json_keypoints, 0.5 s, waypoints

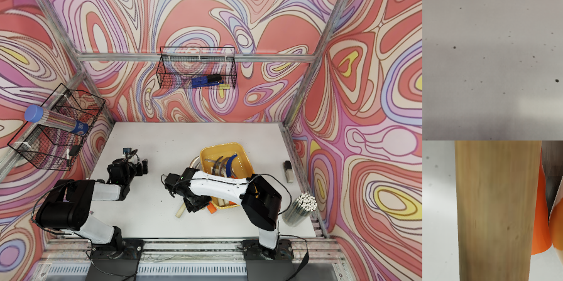R 151 -35 100, 6 -17 -98, 42 -89 18, 22. L 383 307 85, 89 4 -45, 4 -100 0, 93. Camera -139 -72 883, 64 0 -77, 0 -100 0
{"right": {"points": [144.1, -14.2, 218.2, 142.4, -16.0, 96.4, 160.2, -53.3, 104.0]}, "left": {"points": [276.2, 302.4, 138.7, 385.8, 250.6, 84.8, 380.9, 363.7, 85.0]}}

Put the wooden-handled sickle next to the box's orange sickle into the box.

{"right": {"points": [171.7, -49.9, 243.5, 174.1, -73.7, 125.4, 180.4, -91.9, 130.9]}, "left": {"points": [276.4, 302.4, 141.1, 385.0, 274.0, 87.4, 382.1, 340.3, 87.5]}}
